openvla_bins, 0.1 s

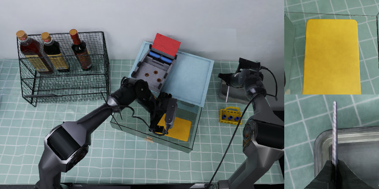R 395 -60 963, 7 1 100, 95 31 -7, 4. L 97 92 803, 53 51 68, -29 86 -42, 99. Camera 937, 1 -43 -90

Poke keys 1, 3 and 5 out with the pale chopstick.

129 129 133 128 129 127 0 128 128 128 128 128 127 255
